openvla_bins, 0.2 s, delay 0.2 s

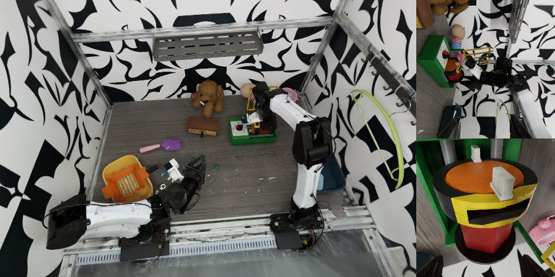R 284 -80 1025, 27 26 93, -8 -95 29, 74. L -21 86 790, 44 -75 50, -1 -56 -83, 45. Camera 940, -2 -56 -83

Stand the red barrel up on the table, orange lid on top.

128 129 135 128 129 128 221 128 128 128 128 128 128 135
